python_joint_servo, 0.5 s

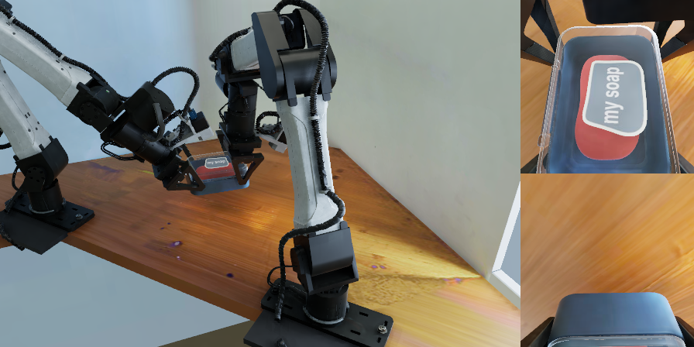R joints 49 113 89 -63 -6 92, 239 -11 69, -5 9 -99, -69 -72 -4, 86. L joints -67 69 28 -7 -19 -13, 172 52 74, 55 -45 -70, -69 -72 -8, 84. Camera -513 -475 571, 76 41 -50, 47 -88 -1
right.servo_j([0.853, 1.980, 1.550, -1.099, -0.101, 1.614])
right.gripper.move(0.086)
left.servo_j([-1.161, 1.205, 0.489, -0.118, -0.327, -0.231])
left.gripper.move(0.084)

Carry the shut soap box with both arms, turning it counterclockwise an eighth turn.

right.servo_j([0.920, 2.132, 1.812, -1.111, -0.130, 1.422])
right.gripper.move(0.079)
left.servo_j([-1.245, 1.120, 0.501, -0.368, -0.628, -0.451])
left.gripper.move(0.077)
